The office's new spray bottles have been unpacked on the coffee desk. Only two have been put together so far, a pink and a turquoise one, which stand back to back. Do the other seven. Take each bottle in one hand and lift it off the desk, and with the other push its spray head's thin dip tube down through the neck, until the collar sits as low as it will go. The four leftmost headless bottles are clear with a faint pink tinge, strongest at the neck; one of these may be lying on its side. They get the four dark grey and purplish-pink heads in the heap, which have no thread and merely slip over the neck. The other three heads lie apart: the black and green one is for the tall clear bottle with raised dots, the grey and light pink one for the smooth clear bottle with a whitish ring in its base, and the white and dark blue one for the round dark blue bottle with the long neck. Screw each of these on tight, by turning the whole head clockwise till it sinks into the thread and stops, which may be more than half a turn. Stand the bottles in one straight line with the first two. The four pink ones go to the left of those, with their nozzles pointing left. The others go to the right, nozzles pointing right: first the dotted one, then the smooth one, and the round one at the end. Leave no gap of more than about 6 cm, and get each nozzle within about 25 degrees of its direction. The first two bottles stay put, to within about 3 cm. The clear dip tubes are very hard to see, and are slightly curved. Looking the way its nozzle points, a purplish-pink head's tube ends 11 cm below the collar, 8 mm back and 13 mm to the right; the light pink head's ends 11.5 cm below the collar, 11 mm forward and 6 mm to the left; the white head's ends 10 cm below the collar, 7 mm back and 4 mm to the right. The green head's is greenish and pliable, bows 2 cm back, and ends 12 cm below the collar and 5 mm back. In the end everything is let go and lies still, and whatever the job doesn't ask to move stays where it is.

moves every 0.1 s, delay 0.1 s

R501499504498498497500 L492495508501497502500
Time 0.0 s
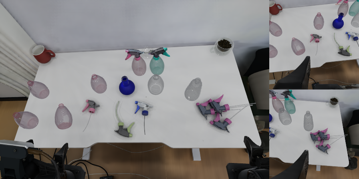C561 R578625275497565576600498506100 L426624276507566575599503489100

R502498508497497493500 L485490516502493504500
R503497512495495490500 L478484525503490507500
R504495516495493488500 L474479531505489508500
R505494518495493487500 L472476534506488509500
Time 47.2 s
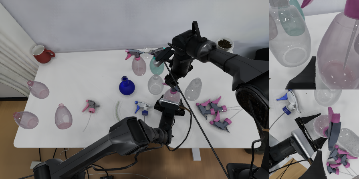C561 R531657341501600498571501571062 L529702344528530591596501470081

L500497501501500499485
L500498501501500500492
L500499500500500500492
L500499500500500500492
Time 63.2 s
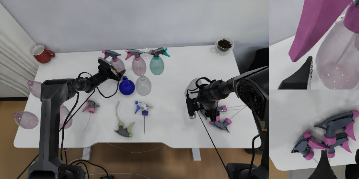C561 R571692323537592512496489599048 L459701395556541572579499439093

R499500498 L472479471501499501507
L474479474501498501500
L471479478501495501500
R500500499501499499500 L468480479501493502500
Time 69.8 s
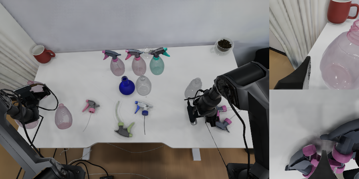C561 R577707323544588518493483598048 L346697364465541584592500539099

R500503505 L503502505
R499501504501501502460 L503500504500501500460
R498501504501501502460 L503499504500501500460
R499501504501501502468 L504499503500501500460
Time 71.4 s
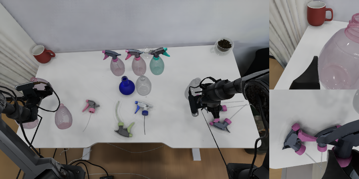C561 R573686326536591519494482598029 L360687363481544588598499521076

R485465501498502507490 L535488497502512498490
R481460504498501509490 L539487496502514498490
R484469502498501508490 L533489498502512498490
R482471501497501509490 L533489498501512498490
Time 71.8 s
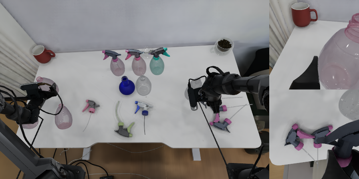C561 R569676328528594518496483598029 L370685362493544589600498509076

R479469502496501510490 L535489497501513498490
R474464504496500513490 L540489495501514498490
R478471502497500511490 L533491496502511498490
R476472502497500512490 L534491496502512498490
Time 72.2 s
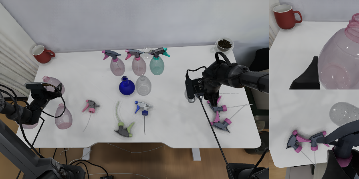C561 R562667331518597515498485599029 L380683361505545589600496496076

R473472502496500513490 L537490496501513498490
R469467504496500515490 L541489495501514497490
R475474502497500512490 L533491496501511497490
R473474502497500513490 L534491495501512497490
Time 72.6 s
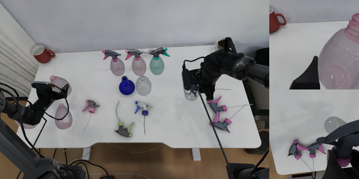C561 R554659333504599513501487599029 L391681359517545588599495484076

R470473503496500514490 L538491494501513497490
R465469505496500517490 L544490493501515497490
R462469505496500518490 L548490493501516497490
R461471505495499519490 L549490492501517497490
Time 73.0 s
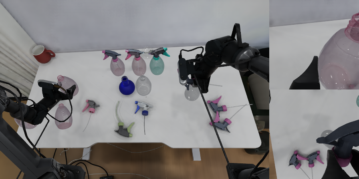C561 R545650336490599511503489599029 L402679358530544585595493470076

R462474504495499518490 L546491492500516497490
R461475504495499518490 L547491492500516496490
R460475504495499518490 L548491492500516496490
R462476504495499518490 L546491491500515496490
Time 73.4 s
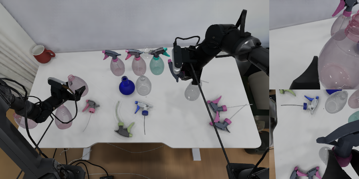C561 R534642340471595508505493600029 L417678356545544578589491454076

R461476504495499518490 L547491491500516496490
R460476504495499519490 L547491491500516496490
R461476504495499518490 L546491491500516496490
R460476504495498519490 L546490491500516496490
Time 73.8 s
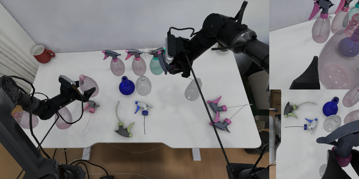C561 R523636343454589505507498600029 L431676354558543569579489440076

R459476504495498519490 L546490492500516497490
R459477503496498519490 L545489494501515497490
R458477503496498519490 L545490494501515497490
R457476503496498519490 L545490494501515497490
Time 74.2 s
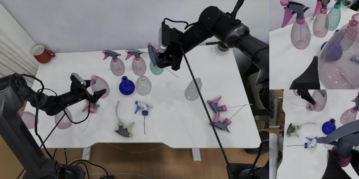C561 R512631348438579503508503600029 L446675351570542557567487427076

R456476501496497519490 L544490494500515497490
R455476500496497519490 L544490493500515496490
R454477501496497520490 L544491493500515496490
R455477501496497519490 L543492493500515497490
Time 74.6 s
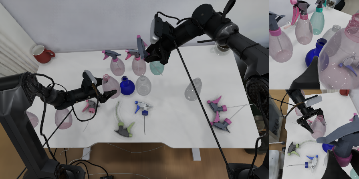C561 R500626351425566501508508599029 L460673350579541545554486417076

R456478500497497518490 L541493494500514497490
R460480499497497517490 L537495494499512497490
R464482498498497515490 L531497494498510497490
R469484498499498513490 L526498494498508498490
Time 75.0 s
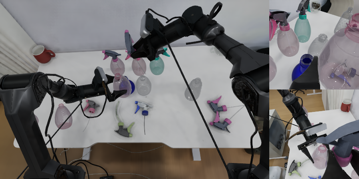C561 R488622354415552498505512599029 L473671348586539534542486410076

R474485498499498511490 L521499495498506498490
R480487498500499508490 L514499495499505498490
R483488497500499507490 L510500496499504499490
R484489496500499506490 L509500497499503499490
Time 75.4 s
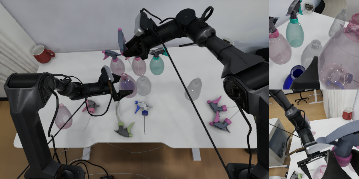C561 R481621355411545497504514599029 L480670348588538528536485408076

R484490496500498506490 L510500497498503499490
R484490496500498506490 L510500497498503499490
R484490496500498506490 L509501497498503499490
R485490495500499506490 L509501497499503499490
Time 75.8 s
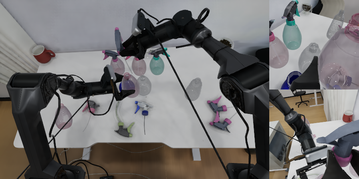C561 R478621355409542497503515599029 L483669348589537526534485407076

R487490495500499505490 L506501497
R490490495501499504490 L503501497
R493491495501498503490 L501501497
R494491495501498503490 L500501498
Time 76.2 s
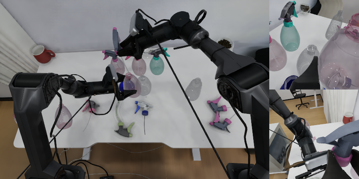C561 R476621356408540497504515599029 L484669347589537525532485407076

R494491494501498503490 L501501498
R494491495501499503490 L501501497
R495492495 L500501498
R496494496 L500500498
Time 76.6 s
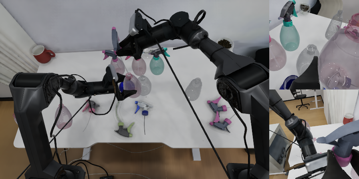C561 R475620355408538497503515599029 L485670347590537524532484407076

R498495497
R500496499
R501497499
hold
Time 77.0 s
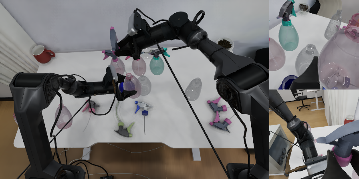C561 R475619355407537496502515599029 L485670347590537524531484406076

hold
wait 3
R502501501
R504502501500500499490
R504502501
